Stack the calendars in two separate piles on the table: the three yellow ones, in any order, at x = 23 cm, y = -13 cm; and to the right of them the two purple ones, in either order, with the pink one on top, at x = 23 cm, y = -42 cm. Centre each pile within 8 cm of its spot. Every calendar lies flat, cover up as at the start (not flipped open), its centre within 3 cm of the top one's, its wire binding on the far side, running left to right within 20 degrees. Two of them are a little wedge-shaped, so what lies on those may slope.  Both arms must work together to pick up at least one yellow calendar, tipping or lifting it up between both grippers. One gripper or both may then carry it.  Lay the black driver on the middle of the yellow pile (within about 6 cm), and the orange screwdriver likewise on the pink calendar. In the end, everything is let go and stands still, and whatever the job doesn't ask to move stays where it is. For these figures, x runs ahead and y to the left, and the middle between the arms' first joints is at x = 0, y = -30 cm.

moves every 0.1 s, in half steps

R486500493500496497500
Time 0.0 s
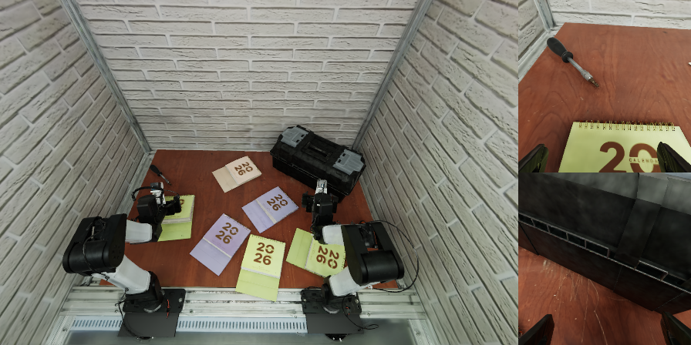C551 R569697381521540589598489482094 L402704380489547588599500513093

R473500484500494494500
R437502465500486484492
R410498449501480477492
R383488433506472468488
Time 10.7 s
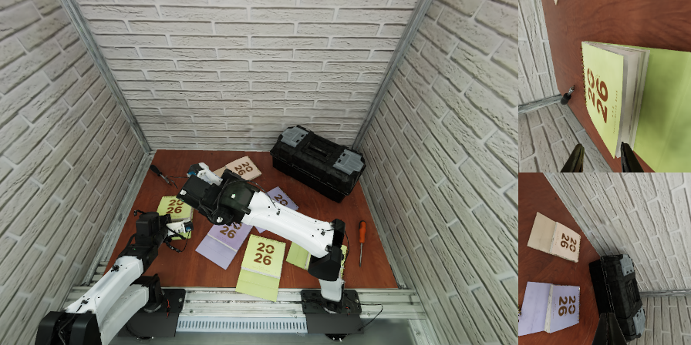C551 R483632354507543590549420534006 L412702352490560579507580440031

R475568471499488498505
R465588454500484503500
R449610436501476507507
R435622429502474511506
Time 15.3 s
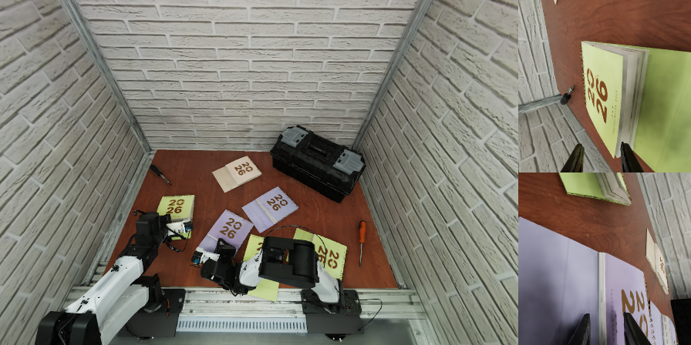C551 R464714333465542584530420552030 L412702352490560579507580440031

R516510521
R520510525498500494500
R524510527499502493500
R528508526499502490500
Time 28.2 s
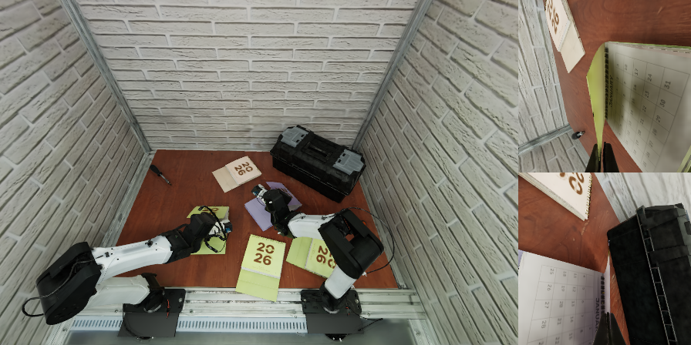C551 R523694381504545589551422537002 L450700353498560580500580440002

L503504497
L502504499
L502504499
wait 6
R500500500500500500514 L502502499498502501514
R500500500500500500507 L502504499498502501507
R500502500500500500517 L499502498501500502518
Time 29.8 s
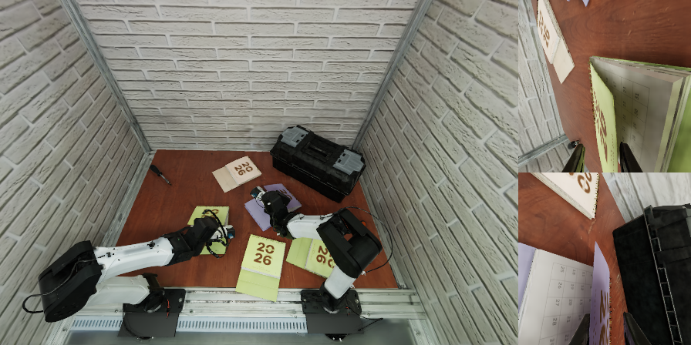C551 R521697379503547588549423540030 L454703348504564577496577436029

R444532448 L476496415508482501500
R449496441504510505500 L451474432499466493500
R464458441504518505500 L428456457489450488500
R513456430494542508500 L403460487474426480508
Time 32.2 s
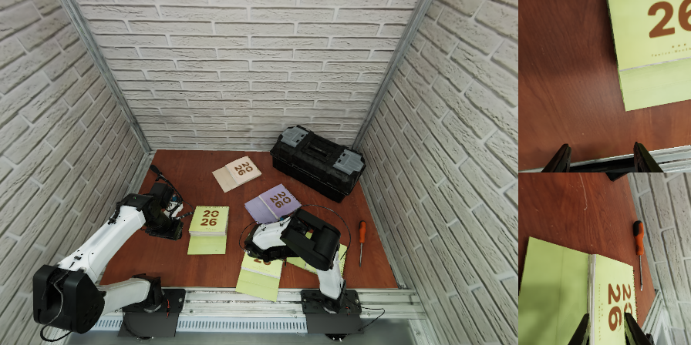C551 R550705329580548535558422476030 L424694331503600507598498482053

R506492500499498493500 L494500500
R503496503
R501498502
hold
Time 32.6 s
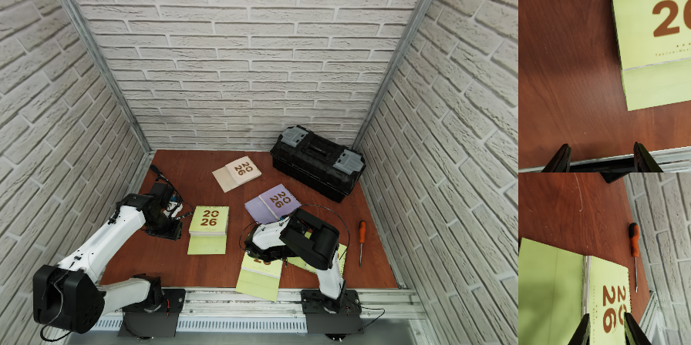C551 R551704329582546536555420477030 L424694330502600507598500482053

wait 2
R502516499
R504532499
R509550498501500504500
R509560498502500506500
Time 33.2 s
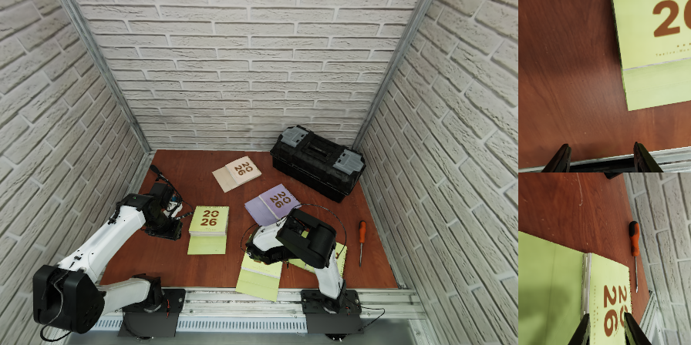C551 R553707328583544535553418478030 L424694331502600507598500482053

R509556498502500509500
R504548499504498510500
R500534503504498510500
R494522505502498509500
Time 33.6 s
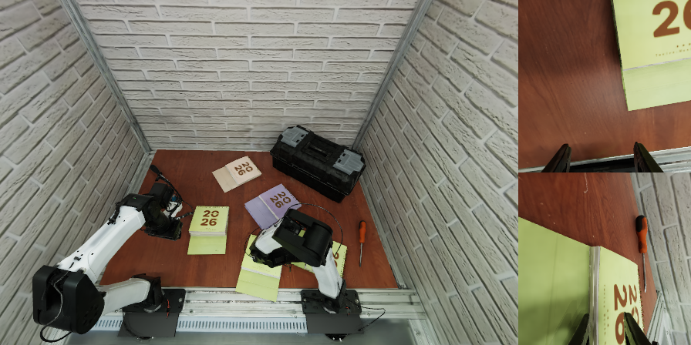C551 R555712327582545535554419477030 L424694331502600507598500482053

R492518507501498507500
R493516504501500507500
R497516503501500507500
R503516500501500507500
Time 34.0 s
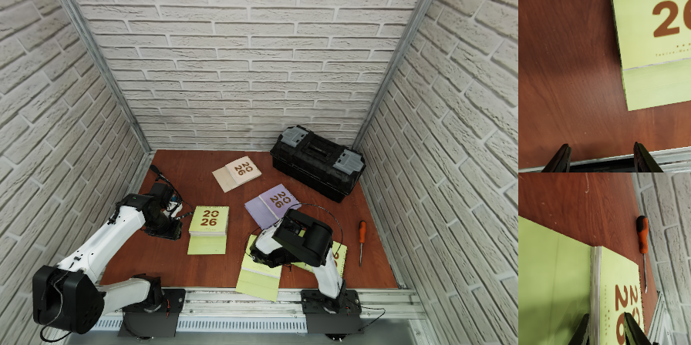C551 R555712327582545536554419477030 L424694331502600507598500482053

R510516496502500506500
R519512494
R525508492
R528506489
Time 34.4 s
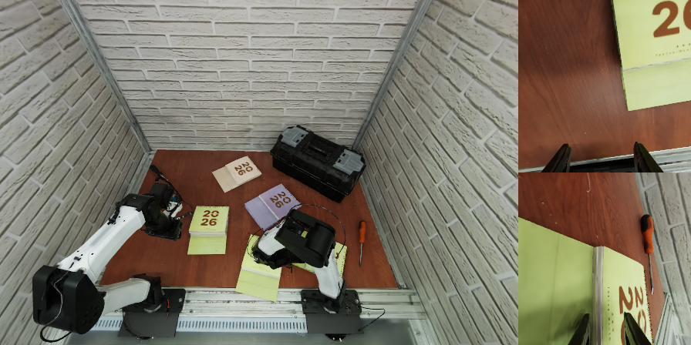C551 R556714327580547538557422475030 L424694331502600507598500482053

R528500486
R528496483493502498500
R524490485493502498500
R518486487493502498500
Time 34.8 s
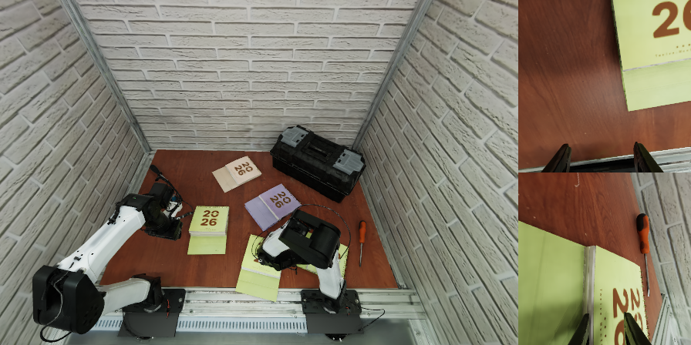C551 R560713326580546538556421475030 L424694331502600507598500482053

R512480489494502500500
R509470489
R514460488
R518452487493502498500
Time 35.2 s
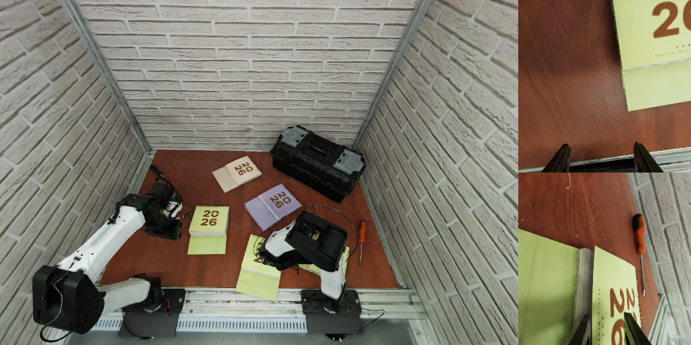C551 R561710326580546538557422475030 L424694331502600507598500482053

R530446482493502498493
R540440479493502498493
R542442479493500498473
R539448481493500495477
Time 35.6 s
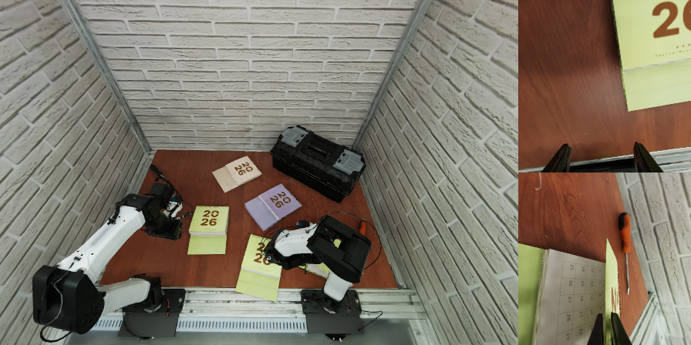C551 R567701323581546537556421476005 L424694331502600507598500482053

R526462488493498495492
R505490496502502506500
R498486504500498503500
R495482512498494501500
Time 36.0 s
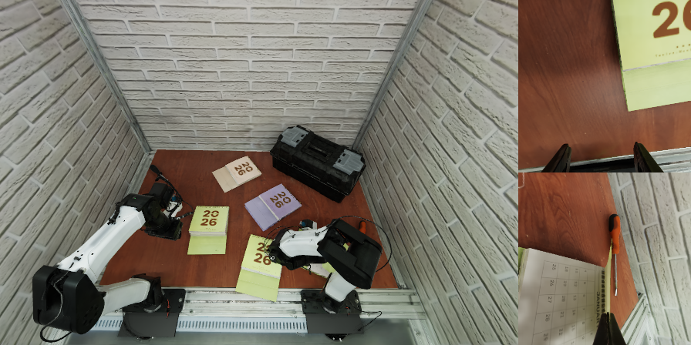C551 R569699323581546537556421476002 L424694331502600507598500482053

R495470537498474501499
R495458561498456501499
R493446580500442500499
R493438586500432494499
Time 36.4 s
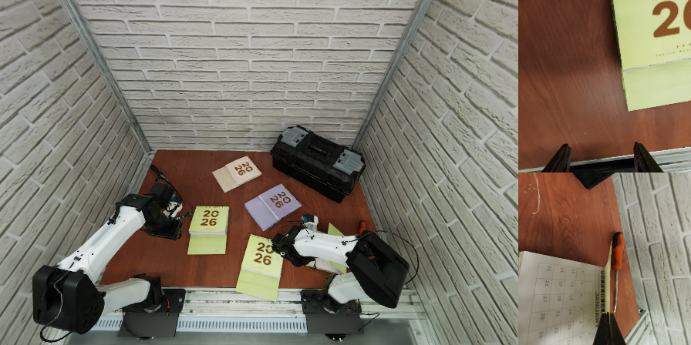C551 R570694329572550548563424485002 L424694331502600507598500482053

R487420586501434492499
R481402581501436492499
R471370573500450497499
R466344564500462506499
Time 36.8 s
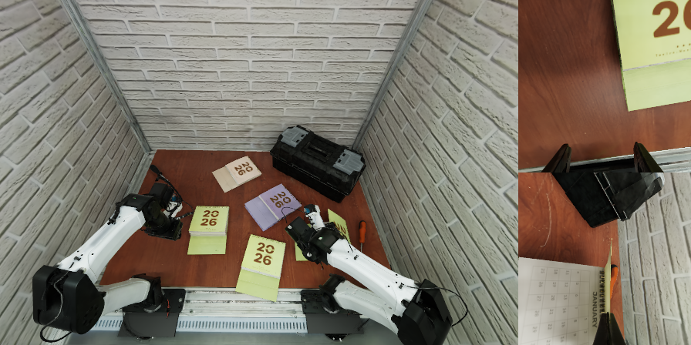C551 R570680338558551564566425500002 L424694331502600507598500482053

R452326545499462514499
R446328521497460518499
R438344493493452519499
R431348476492450521499
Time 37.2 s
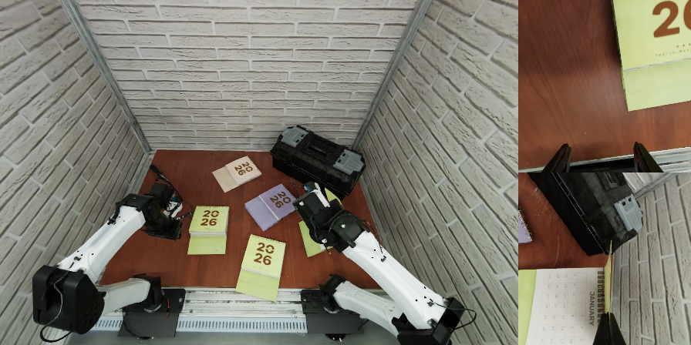C551 R563653342541556572572432512002 L424694331502600507598500482053

R418374471492442515499
R414396469494438508499
R428434475497448503499
R443448484500460503499
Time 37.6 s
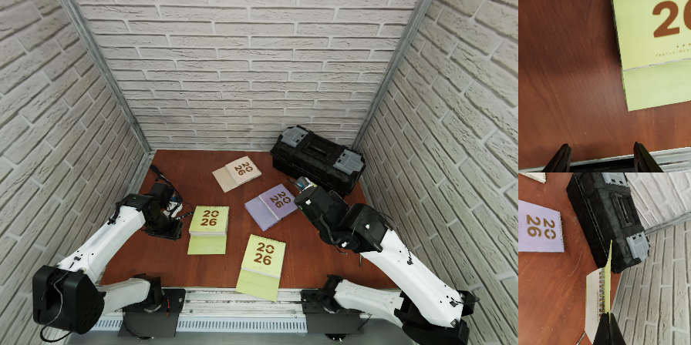C551 R552639337519560578568435534002 L424694331502600507598500482053

R462462493504476507499
R475468498505484509499
R481472503508490512499
R484470503509492513499
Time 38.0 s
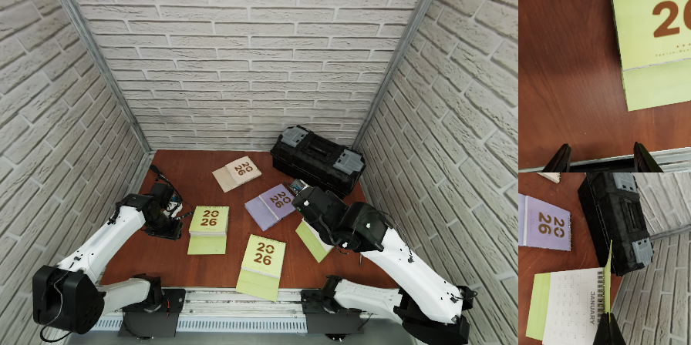C551 R550638336515562577564435540002 L424694331502600507598500482053

R484468506511494512499
R484468506512494514499
R487472506511496512499
R488478505509496511499
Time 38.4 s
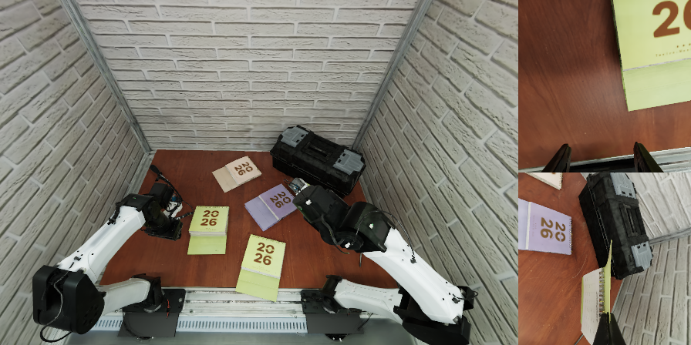C551 R549637336513561578564435541002 L424694331502600507598500482053

R491484505506498510499
R494490502504498507499
R497496503
hold
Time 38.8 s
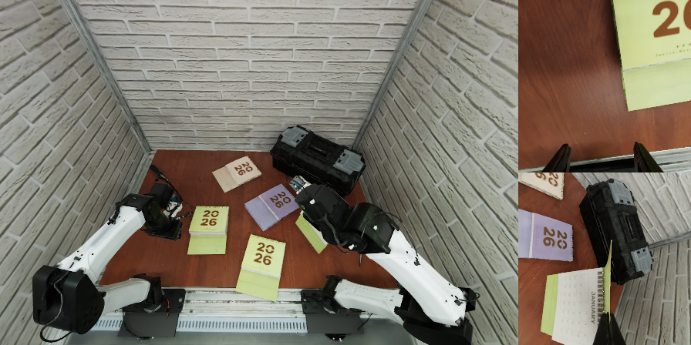C551 R547634337509560580566437540002 L424694331502600507598500482053

hold
hold
hold
hold
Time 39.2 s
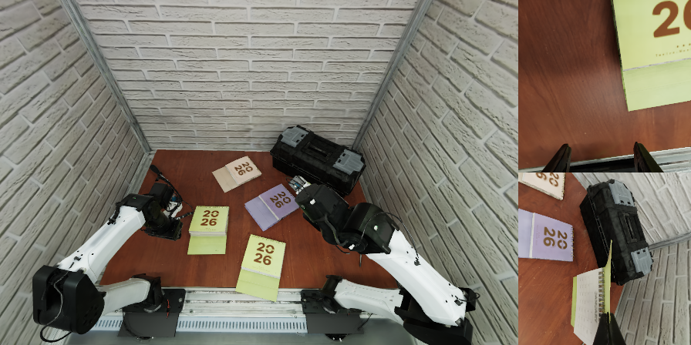C551 R547634337509560580566436540002 L424694331502600507598500482053

hold
hold
hold
hold
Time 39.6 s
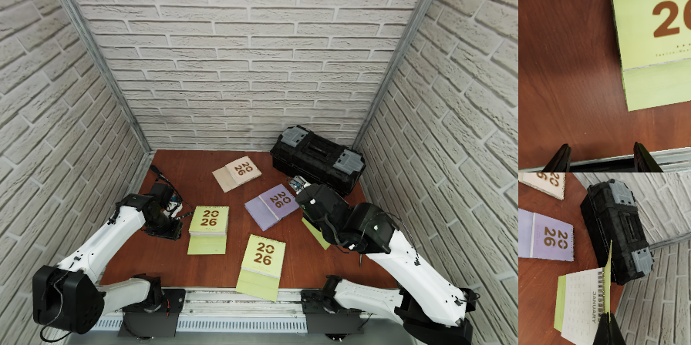C551 R547634337509560580566437540002 L424694331502600507598500482053

hold
hold
hold
hold
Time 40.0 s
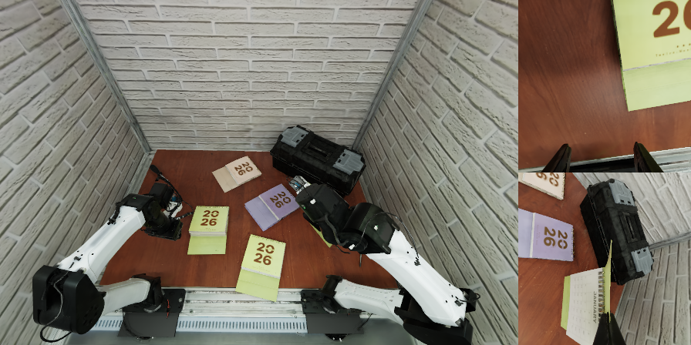C551 R547634337509560580566437540002 L424694331502600507598500482053

hold
hold
hold
hold
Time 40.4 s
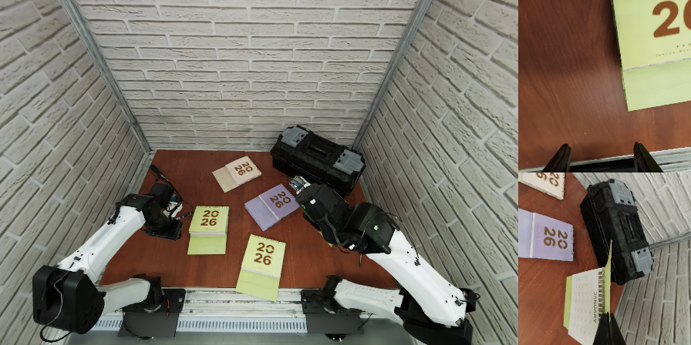C551 R547634337509560580566437540002 L424694331502600507598500482053

hold
hold
hold
hold
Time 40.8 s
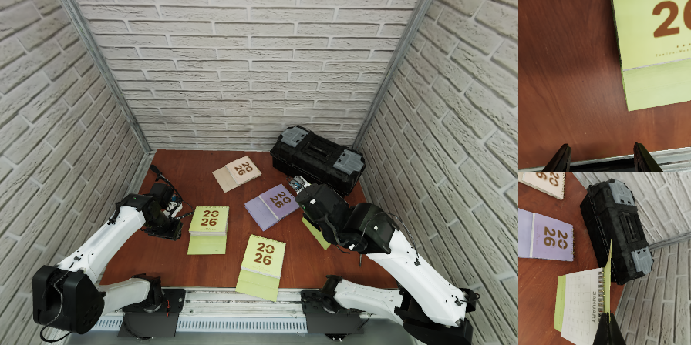C551 R547634337509560580566437540002 L424694331502600507598500482053

hold
hold
hold
hold
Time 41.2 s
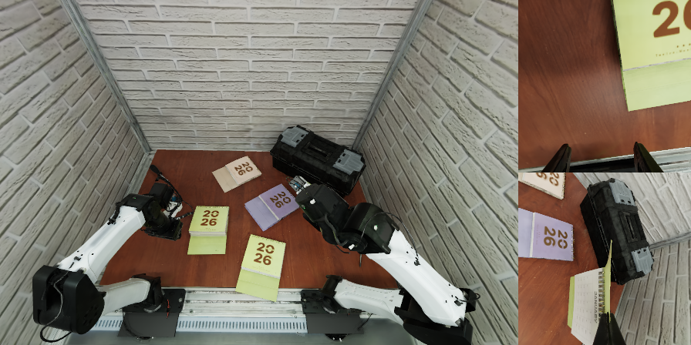C551 R547635337509560580566437540002 L424694331502600507598500482053

hold
hold
hold
hold
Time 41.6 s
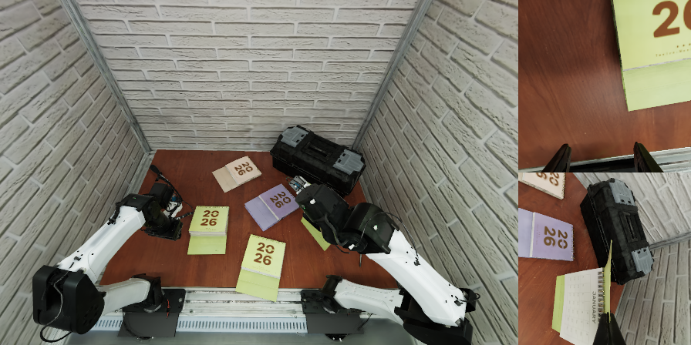C551 R547635337509560580566437540002 L424694331502600507598500482053

hold
hold
hold
hold
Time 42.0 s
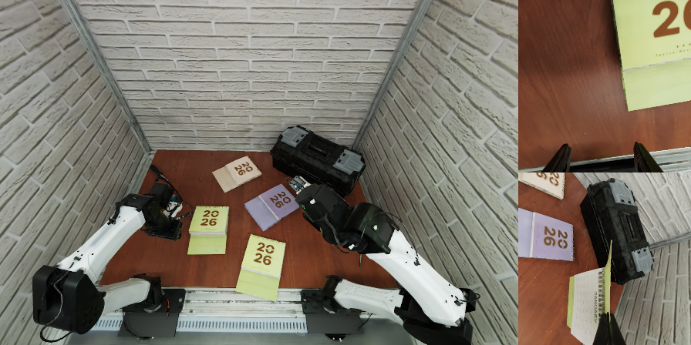C551 R547635337509560580566437540002 L424694331502600507598500482053

hold
hold
hold
hold
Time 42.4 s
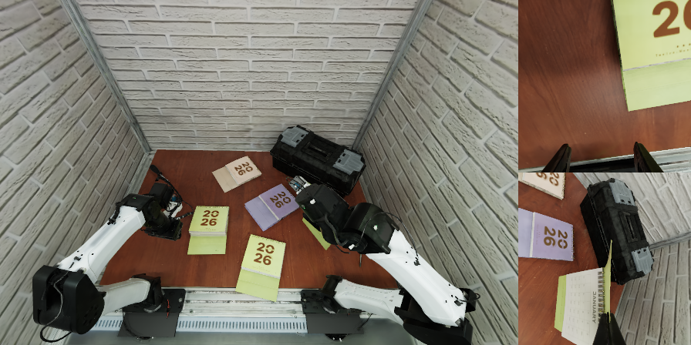C551 R547635337509560580566437540002 L424694331502600507598500482053

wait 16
R488496495502496499499 L483500499500490500500
R472492490502492499499 L466500501500482500500
R436482479503482497499 L439500500500466500500
R408470471503476497499 L423500501500456500500
